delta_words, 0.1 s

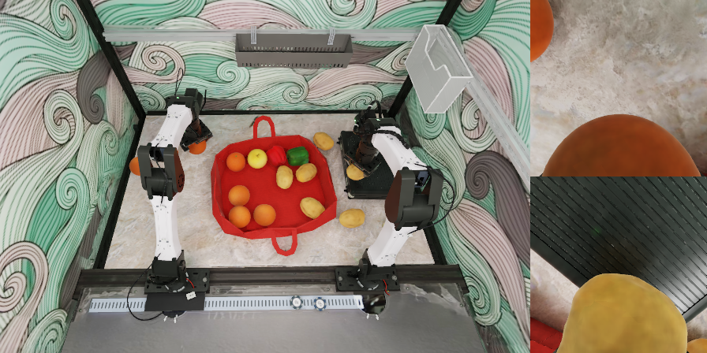R 340 822 556, 10 99 11, 67 1 -74, 58. L -260 838 676, -10 98 17, 79 -2 61, 72. Camera 949, 1 84 54, 100 -1 0

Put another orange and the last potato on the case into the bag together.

R left 53 up 29 near 13 tipaway 3 tipleft 2 close 42 L right 70 up 50 near 55 tipaway 3 ccw 6 tipright 7 close 41
